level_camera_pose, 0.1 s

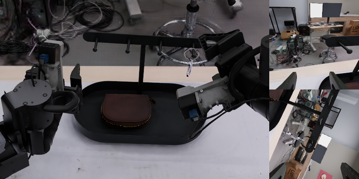R 162 482 533, -40 30 87, -41 -90 12, 92. L -116 548 565, 13 5 99, 99 1 -13, 56. Camera 699, 3 73 68, 100 -4 0
R540620383460530587459410512092 L471637391513505599599501487056

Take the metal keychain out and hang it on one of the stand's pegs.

R542623380461532586458410515092
